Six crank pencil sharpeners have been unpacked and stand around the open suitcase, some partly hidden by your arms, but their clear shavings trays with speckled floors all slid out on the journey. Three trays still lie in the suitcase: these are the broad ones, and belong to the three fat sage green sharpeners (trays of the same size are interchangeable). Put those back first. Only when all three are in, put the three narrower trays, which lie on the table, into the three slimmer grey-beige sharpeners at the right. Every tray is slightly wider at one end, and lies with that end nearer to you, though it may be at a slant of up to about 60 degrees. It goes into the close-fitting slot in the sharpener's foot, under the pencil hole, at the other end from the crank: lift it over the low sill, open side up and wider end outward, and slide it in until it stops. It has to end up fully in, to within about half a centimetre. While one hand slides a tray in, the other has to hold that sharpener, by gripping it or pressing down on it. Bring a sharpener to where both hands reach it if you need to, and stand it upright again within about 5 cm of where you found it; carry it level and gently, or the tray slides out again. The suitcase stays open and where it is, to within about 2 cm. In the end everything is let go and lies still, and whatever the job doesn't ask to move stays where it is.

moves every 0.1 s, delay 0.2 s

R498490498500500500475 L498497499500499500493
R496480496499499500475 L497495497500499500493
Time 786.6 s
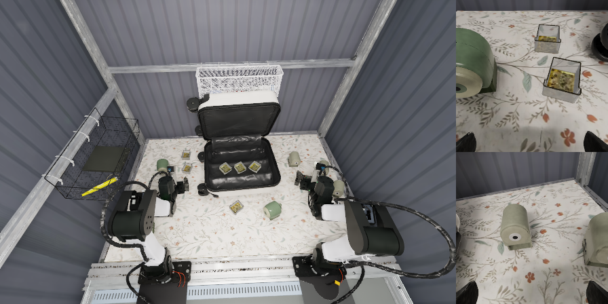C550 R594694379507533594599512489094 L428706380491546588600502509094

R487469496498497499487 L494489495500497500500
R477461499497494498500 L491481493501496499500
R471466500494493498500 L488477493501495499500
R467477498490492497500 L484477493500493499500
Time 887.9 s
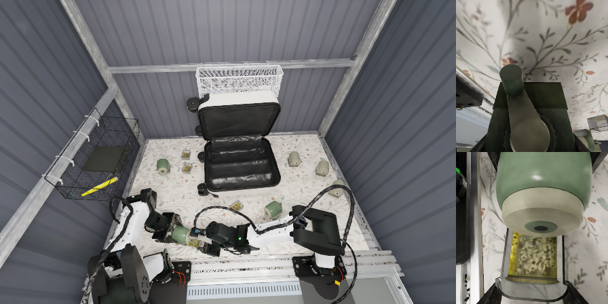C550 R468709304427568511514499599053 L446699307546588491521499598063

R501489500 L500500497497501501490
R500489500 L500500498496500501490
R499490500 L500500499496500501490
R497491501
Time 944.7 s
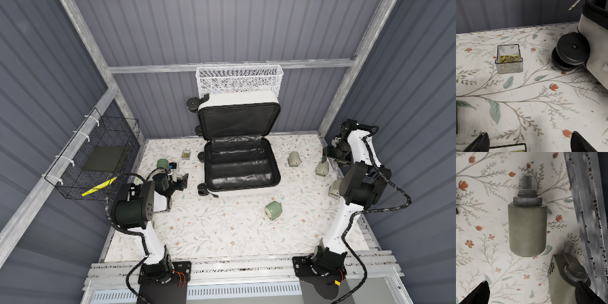C550 R622687387502599511595501470074 L434705387521537590598498478071

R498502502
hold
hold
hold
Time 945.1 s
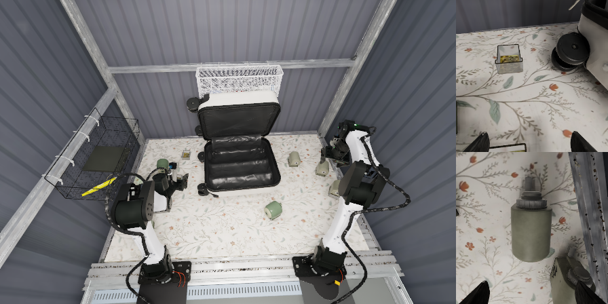C550 R621688387502599511595501470074 L434705387521537590598498478071

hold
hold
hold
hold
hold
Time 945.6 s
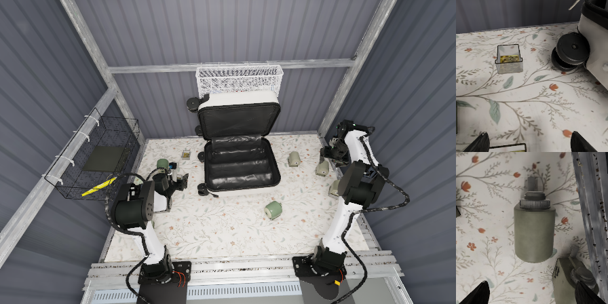C550 R620688388502599511595501470074 L434705387521537590598498478071

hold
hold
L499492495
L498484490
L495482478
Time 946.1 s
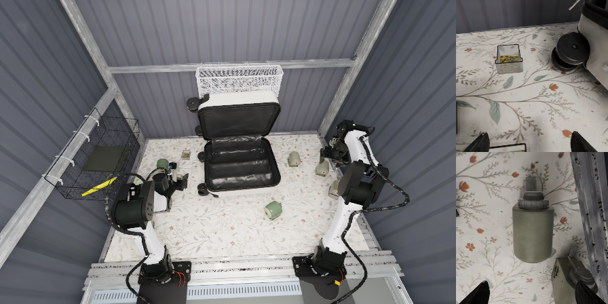C550 R621688388503599510595500470074 L434705387521538590598498478071

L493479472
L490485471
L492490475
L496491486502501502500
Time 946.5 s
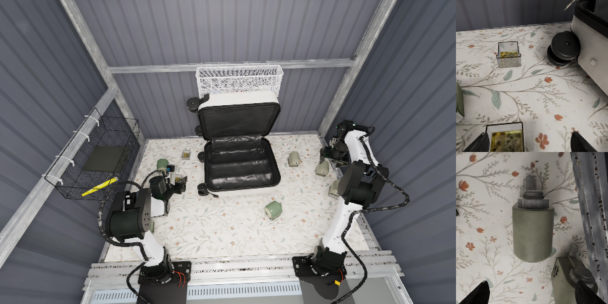C550 R621688387503599510595500470074 L433702379522538590598496478071

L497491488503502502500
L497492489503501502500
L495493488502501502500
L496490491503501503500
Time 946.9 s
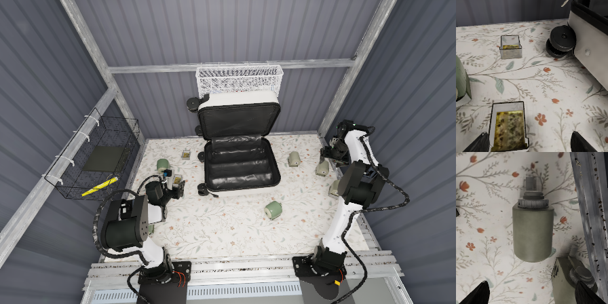C550 R621688388503599510595500470074 L432702373522539589597496478071

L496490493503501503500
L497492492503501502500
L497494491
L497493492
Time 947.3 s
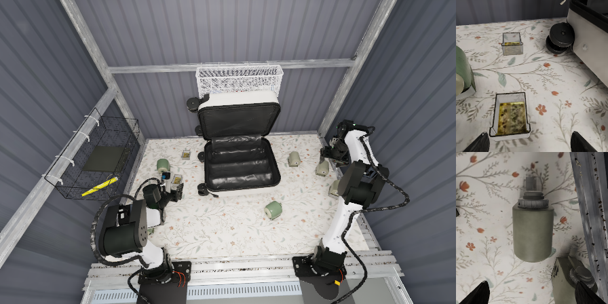C550 R621688388503599510595500470074 L431701370522539590597496478071

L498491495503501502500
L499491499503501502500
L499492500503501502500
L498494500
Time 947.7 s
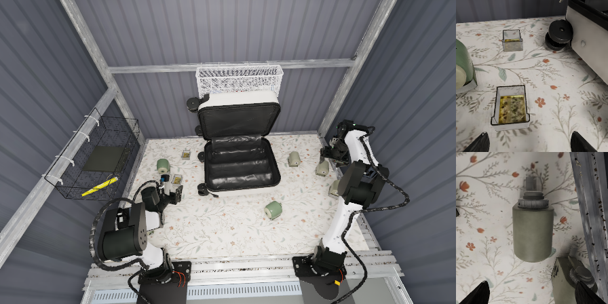C550 R621688388503599510595500470074 L431701367522539590597496478071

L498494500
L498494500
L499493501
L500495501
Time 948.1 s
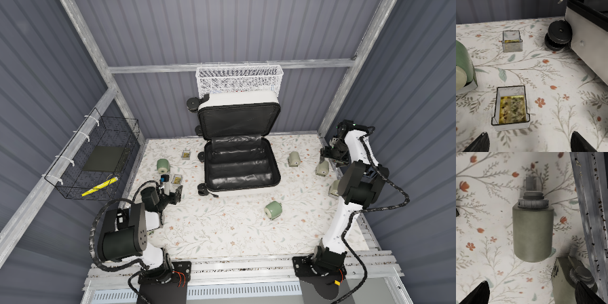C550 R621688388503599510595500470074 L430701367522538590597497477071

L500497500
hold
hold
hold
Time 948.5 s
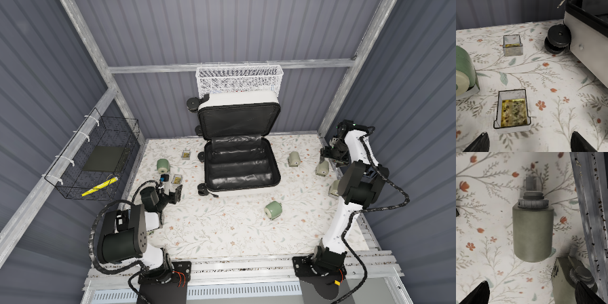C550 R621688388503599510595500470074 L430700367522537590597498477071

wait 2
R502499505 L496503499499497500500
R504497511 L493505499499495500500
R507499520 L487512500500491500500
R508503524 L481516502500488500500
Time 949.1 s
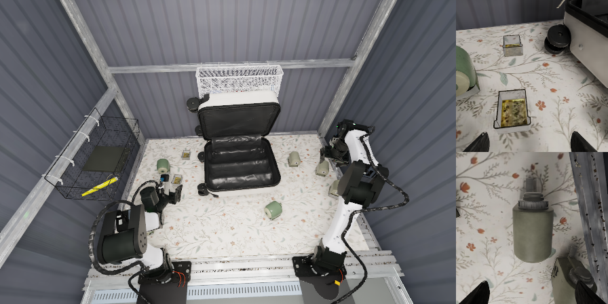C550 R621688389503599511595500470074 L430700367522537590597498477071

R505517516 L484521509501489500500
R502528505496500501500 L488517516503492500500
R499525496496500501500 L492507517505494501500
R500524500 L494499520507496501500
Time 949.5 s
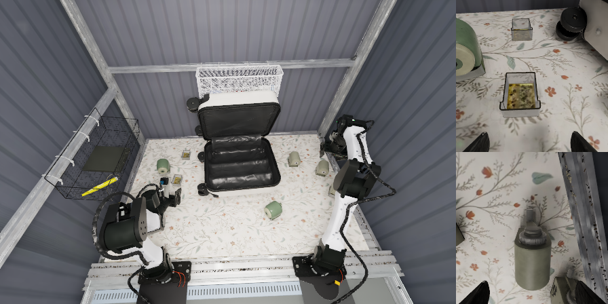C550 R624689397504599512595500470074 L427708366516542590599497484071

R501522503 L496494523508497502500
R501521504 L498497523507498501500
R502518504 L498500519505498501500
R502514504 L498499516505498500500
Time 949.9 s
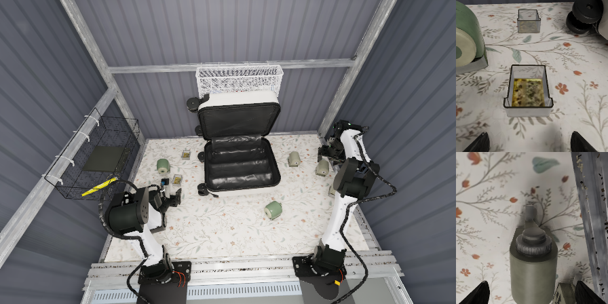C550 R623697396502600508595500470074 L426712369513541590599498487071

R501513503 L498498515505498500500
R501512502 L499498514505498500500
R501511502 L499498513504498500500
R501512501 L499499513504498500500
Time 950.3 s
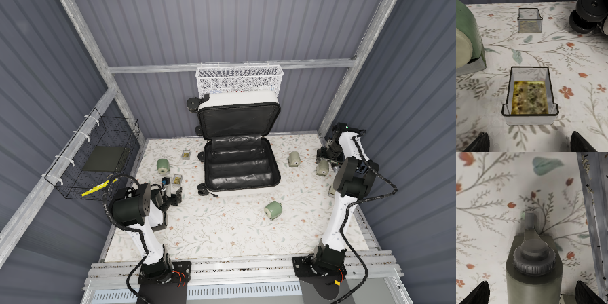C550 R624701397503600509595500470074 L426714371513541591599498487071

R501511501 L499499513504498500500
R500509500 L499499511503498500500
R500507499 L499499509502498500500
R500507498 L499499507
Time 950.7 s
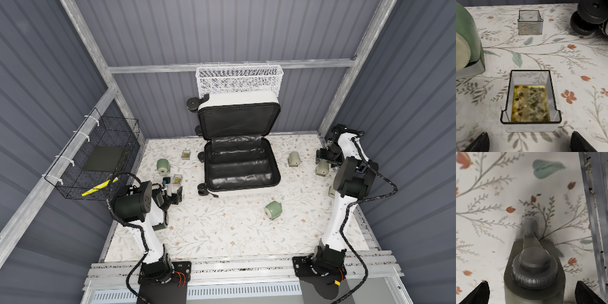C550 R624703397503599510595500470074 L426714373513539591599499487071

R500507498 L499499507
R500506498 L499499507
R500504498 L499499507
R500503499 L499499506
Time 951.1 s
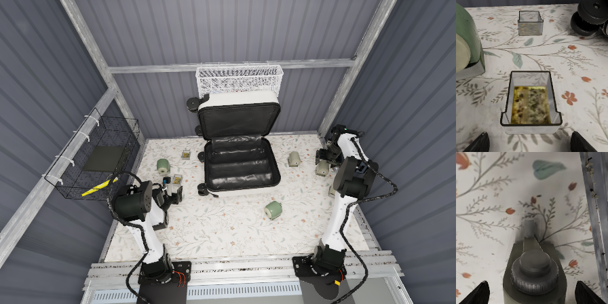C550 R624704397503599510595500470074 L426714373512539591599499487071

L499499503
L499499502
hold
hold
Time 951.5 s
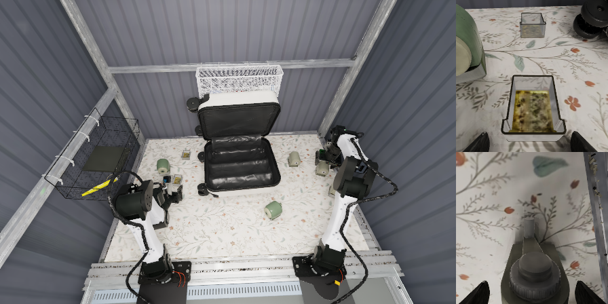C550 R624705397503599510595500470074 L426714375511538592599499489071

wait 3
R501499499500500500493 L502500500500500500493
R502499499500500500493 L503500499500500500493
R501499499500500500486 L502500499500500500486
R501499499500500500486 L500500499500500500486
